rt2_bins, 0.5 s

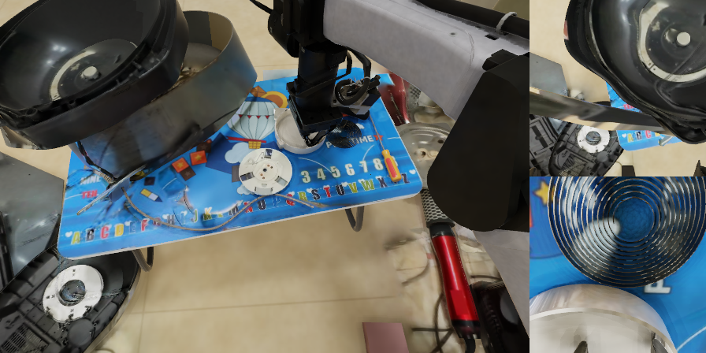R 425 -62 19, -6 -2 -100, -96 -28 6, 35. L 279 353 313, 46 0 -89, 0 -100 1, 92. Camera 105 2 453, 46 3 -89, 3 -100 -2

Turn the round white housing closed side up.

0 128 128 128 128 128 128 156 128 128 128 128 128 128 0
